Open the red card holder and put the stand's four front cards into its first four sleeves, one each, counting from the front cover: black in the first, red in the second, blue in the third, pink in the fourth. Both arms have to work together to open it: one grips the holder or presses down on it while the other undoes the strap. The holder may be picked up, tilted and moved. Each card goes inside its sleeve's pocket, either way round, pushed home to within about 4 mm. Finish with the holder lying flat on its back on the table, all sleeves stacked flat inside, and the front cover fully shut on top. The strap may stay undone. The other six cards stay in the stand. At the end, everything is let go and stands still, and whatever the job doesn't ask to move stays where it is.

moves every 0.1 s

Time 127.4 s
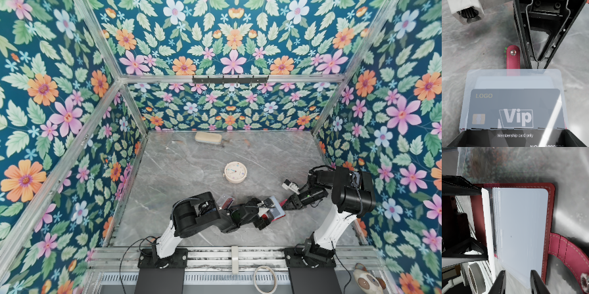C551 R573713330423559478556580522024 L558714329581546537543497410084

R499497502 L495515500499499504490
R499498503 L497506501
R499498503 L498503501
R499499502 L498503500
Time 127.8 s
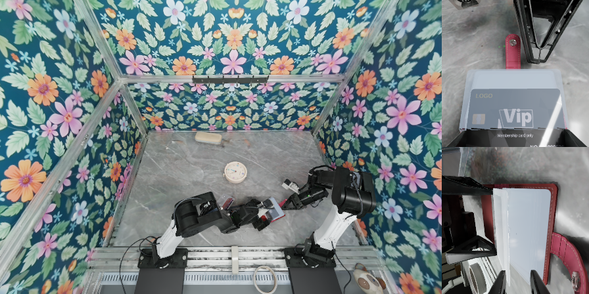C551 R573712330422559479555580522024 L558716329580547537543497410084

L498503500
L498503500
L498503500
L499502500
L499502500
L499502500
L499502500
L500502499
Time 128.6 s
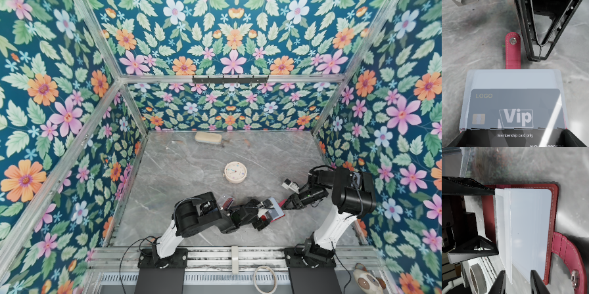C551 R573712330422559479555581522024 L557717329580548537543497410084

hold
hold
hold
hold
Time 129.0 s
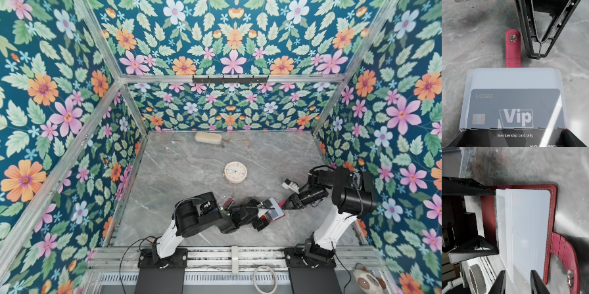C551 R573712331422559479555580522024 L557717329579548537543497410084

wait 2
R495502497
R490503495
R491503495
R491502496
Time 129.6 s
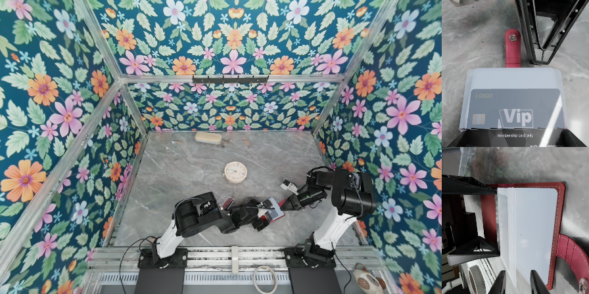C551 R571712329422560479555580523024 L557717329579548537544497410084

R491502497
R490502496
R489502496
R492502497
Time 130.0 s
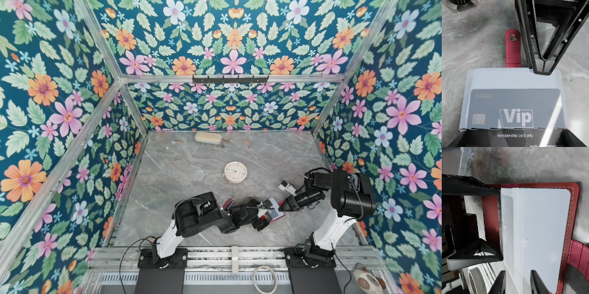C551 R569713328422560479555580523024 L557717329579549537544497410084

R492502497
R492502497
R492502497
R495502499
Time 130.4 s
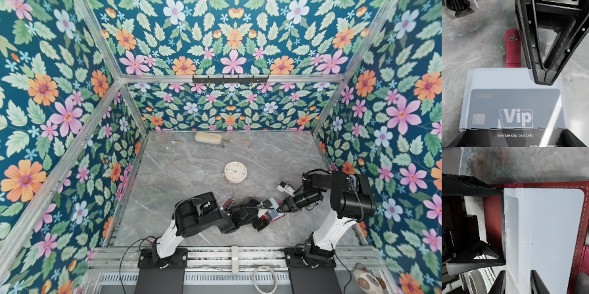C551 R567713327422560480556580523024 L557717329579549537544497410084

R497501500
R498501500
R498501499
R498501499
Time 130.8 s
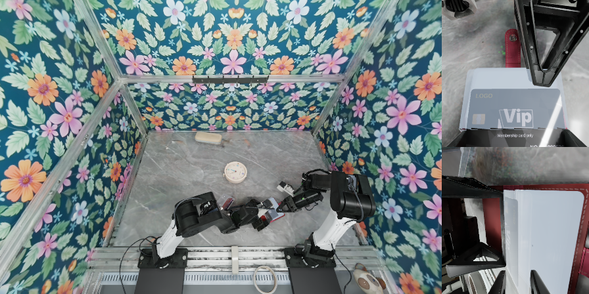C551 R566713328422560480556580522024 L557717329579549537544497410084

R498501499
hold
hold
hold
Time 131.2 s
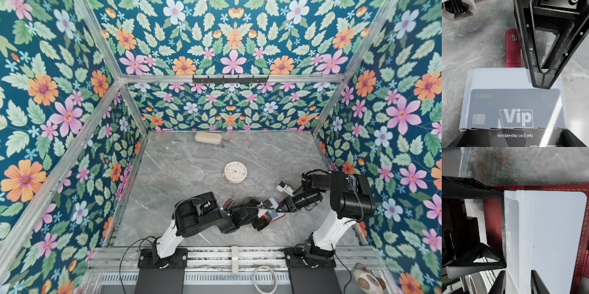C551 R566713328422559480556580522024 L557717329579549537544497410084

hold
R501503500
R503505500
R504507501499500500493 L500499500498500502490
R504509501499500500493 L500499500497500505490
R504511501499499500492 L500499501496500508490
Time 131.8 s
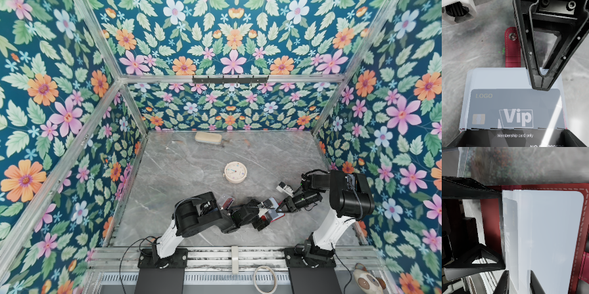C551 R566715328422559480555580521017 L558718329578550537544497410084

R505511502 L499499500495500510490
R505508501 L497499498495500512490
R504505500 L495499497494500513490
R504504500 L494500497495500510505
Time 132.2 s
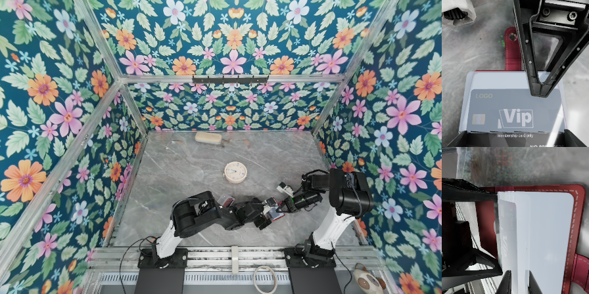C551 R567716328421558480555581520014 L559717330574557535544498410084

R504505500 L494501497496500508500
R504506500 L494502497497500506500
R504506500501498498500 L494503497498500505500
R504505500501498498500 L494502497498500504500
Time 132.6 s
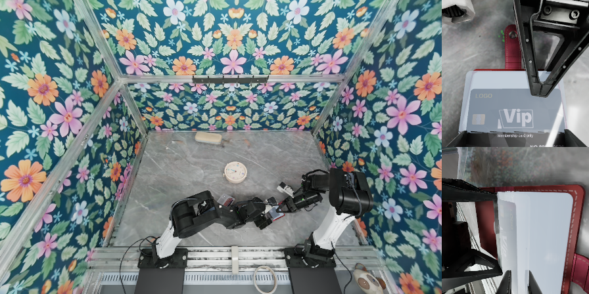C551 R567716328421557480554582521014 L559717330572560534544498410085

R504505500501498498500 L494502497498500504514
R503505500501498498500 L494501498498500503510
R503504500501498497500 L496498499499500502507
R503504500501499497500 L499496500
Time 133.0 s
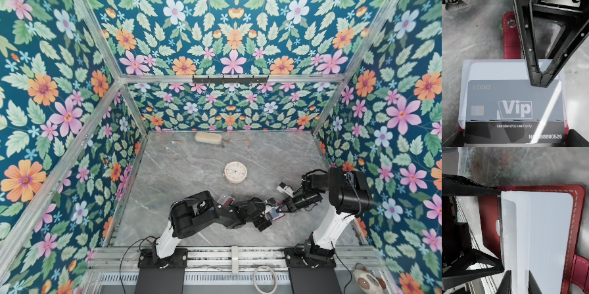C551 R567716328420557480553582521014 L557719329570564533544498410094

R503504500501499497500 L501496500
R503504500 L502496500
R502503501 L498495499502500496500
R502503501 L494494498503500493500
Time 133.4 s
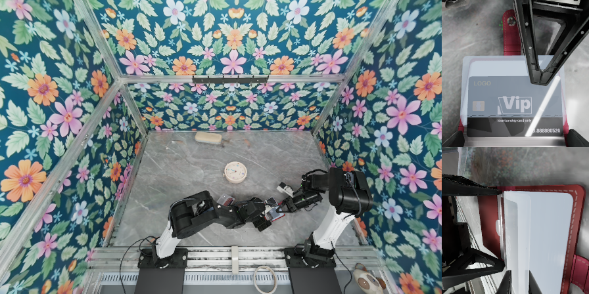C551 R567716328420557480553582521014 L557719329570564533544498410094

R502503501 L491494497504500491500
R503503501 L491493496505500489500
R503503501 L496493498504500491500
R502503500 L496493499504500491500
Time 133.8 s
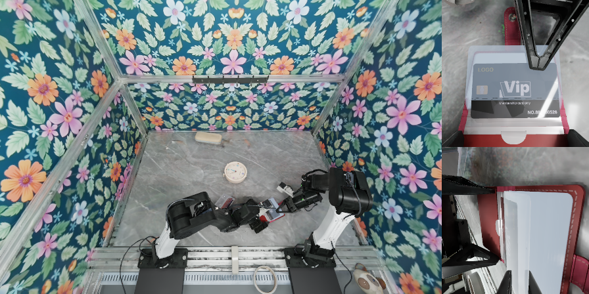C551 R567716328421557480554582521013 L553718327573559534544498410094

R502502500 L496492499504500491500
R502502499 L495492498504500490500
R502502499 L498494499503500492477
R502502499 L501495500503500494477
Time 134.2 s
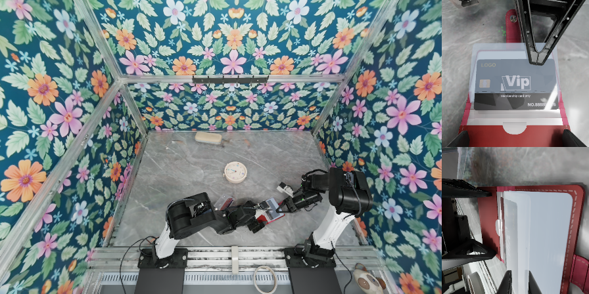C551 R567716328421557480554582521013 L551718327576555535544498410078

R502502499 L503496501502500495466
R502502499 L502498501502500496478
R502502499 L502500501502500496488
R502502499 L502502501502500496500
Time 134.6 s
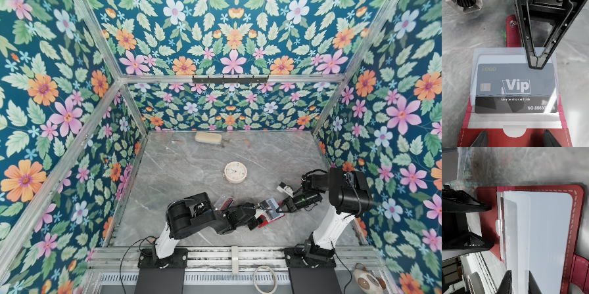C551 R567716328421557480554582521013 L552717327577553536544497410051

R502502499 L501503501501500497500
R502502499 L501506501
R502502499 L500507500
R502502499 L500507499
R502502499 L500507499
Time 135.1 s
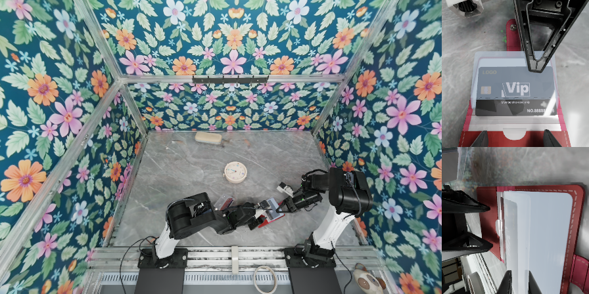C551 R567716328421557480554582521013 L552716327577552536544497410051

R502502499 L500507499
R502502499 L499507500
R502502499 L499505499
R502502499 L500502500
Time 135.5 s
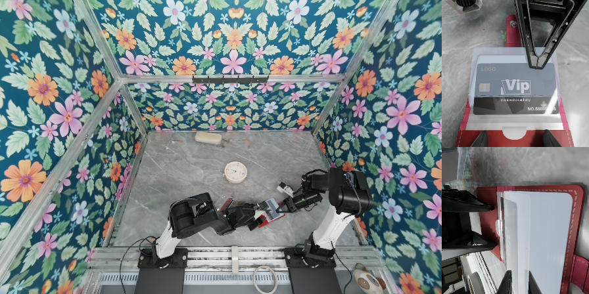C551 R567716328421557480554582521013 L552718327578551536544497410051

R502502499
R502502499
R502502499
R502502499
R502502499
R502502499
R502503499 L503501501
R502503499 L506501502
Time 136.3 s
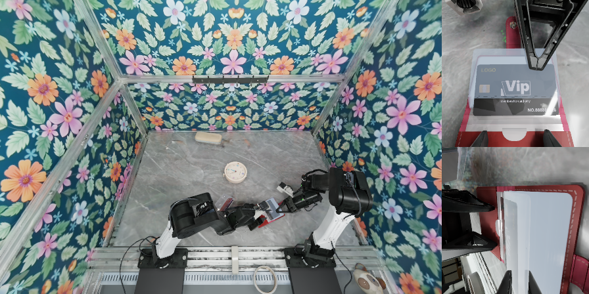C551 R567716328421557480554582521013 L552718327578551536544497410051

R502504499 L509501503
R502504500 L511500505500499500500
R502504499 L512501505
R502504499 L511501505
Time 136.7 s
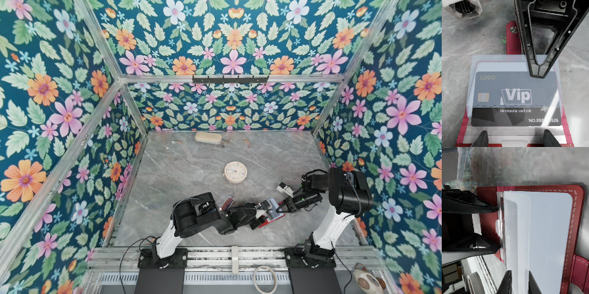C551 R567716328421557480554582521013 L555718328579550537544497410051

R502504500 L509501505
R502504499 L508501505
R502504499 L508501505
R502504500 L508501505
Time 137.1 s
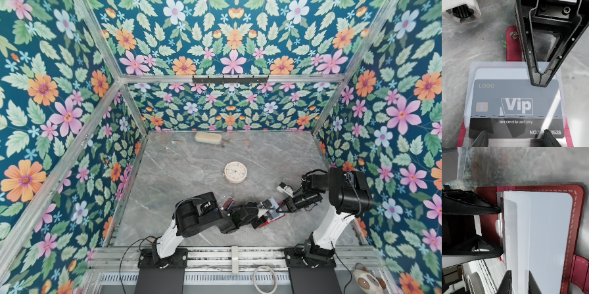C551 R567716328421557480554582521013 L557718329579549537544497410051

R502504500 L508501504
R502504500 L508501504
R502504499 L507501504
R502504500 L506502504
